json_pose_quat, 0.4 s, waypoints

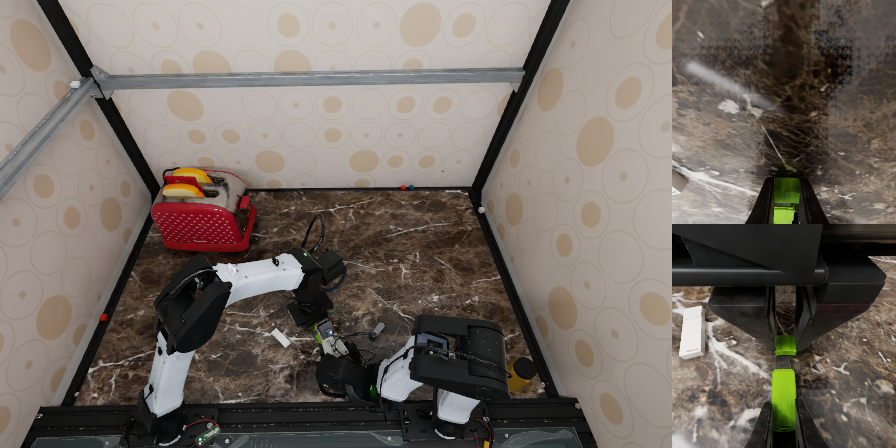R 172 -36 13, 73 42 -55, 50 -87 1, 17. L 230 -6 17, -11 -7 -99, 50 -87 0, 17. Camera -147 -57 867, 65 -1 -76, -2 -100 0
{"right": {"position": [0.172, -0.036, 0.013], "rotation": [0.121, -0.849, -0.229, -0.461], "gripper": 0.017}, "left": {"position": [0.230, -0.006, 0.017], "rotation": [0.018, 0.964, 0.258, -0.061], "gripper": 0.017}}

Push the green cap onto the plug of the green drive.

{"right": {"rotation": [0.121, -0.849, -0.228, -0.460], "gripper": 0.010}, "left": {"position": [0.227, -0.005, 0.015], "rotation": [0.015, 0.964, 0.258, -0.061], "gripper": 0.009}}
